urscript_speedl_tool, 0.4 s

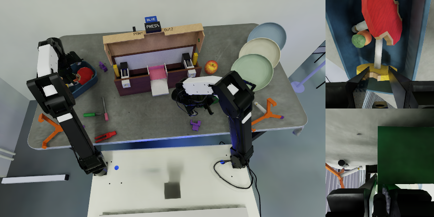R 249 766 461, 80 52 30, -34 -1 94, 7. L -491 727 553, -26 96 9, 67 25 -70, 34. Camera 819, -1 88 47, 100 1 0

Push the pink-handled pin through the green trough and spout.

speedl(in_tool([-0.001, -0.001, -0.006, -0.01, 0.00, 0.01]), a=5) # right
rq_move(193) # right
speedl(in_tool([0.000, 0.000, 0.000, 0.00, 0.00, 0.00]), a=5) # left
rq_move(158) # left
